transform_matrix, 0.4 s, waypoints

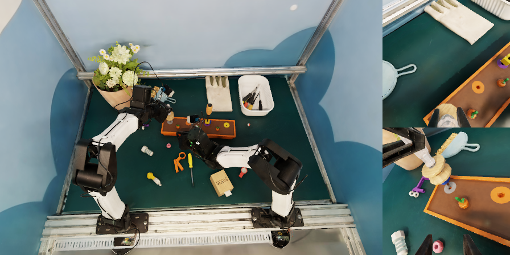R 357 67 94, 71 52 -48, 29 -83 -47, 35. L 457 122 153, 53 -56 -64, -72 -70 1, 17. Camera -88 44 935, 49 -2 -87, -3 -100 1
right matrix: 0.642 0.291 0.710 0.357 -0.198 -0.831 0.519 0.067 0.741 -0.474 -0.476 0.094; gripper: 0.035
left matrix: 0.452 -0.715 0.533 0.457 -0.450 -0.699 -0.556 0.122 0.770 0.011 -0.637 0.153; gripper: 0.017

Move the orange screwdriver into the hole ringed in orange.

left matrix: 0.452 -0.714 0.535 0.456 -0.446 -0.700 -0.557 0.123 0.772 0.014 -0.635 0.141; gripper: 0.000
